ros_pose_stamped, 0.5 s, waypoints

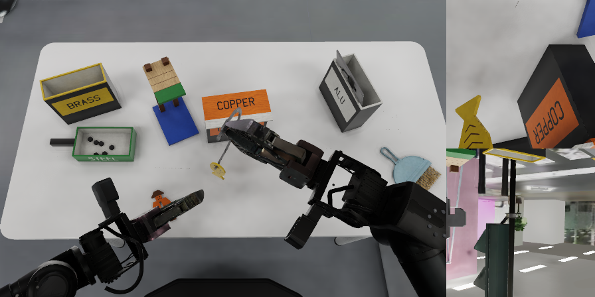R 399 -8 303, 49 87 1, -1 0 100, 35. L 329 68 76, 58 -64 -50, 5 -59 81, 70. Camera 145 8 848, 37 -1 -93, 0 -100 1
right_pose: {position: {x: 0.3994, y: -0.0079, z: 0.3033}, orientation: {x: 0.176, y: 0.683, z: 0.685, w: 0.185}}
right_gripper: {position: 0.0353}
left_pose: {position: {x: 0.3295, y: 0.0681, z: 0.0758}, orientation: {x: 0.852, y: 0.157, z: 0.260, w: 0.425}}
left_gripper: {position: 0.0696}

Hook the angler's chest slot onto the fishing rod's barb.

right_pose: {position: {x: 0.3997, y: -0.0079, z: 0.3028}, orientation: {x: 0.176, y: 0.683, z: 0.684, w: 0.183}}
right_gripper: {position: 0.0236}
left_pose: {position: {x: 0.3293, y: 0.1081, z: 0.0558}, orientation: {x: 0.942, y: 0.245, z: 0.054, w: 0.223}}
left_gripper: {position: 0.0704}
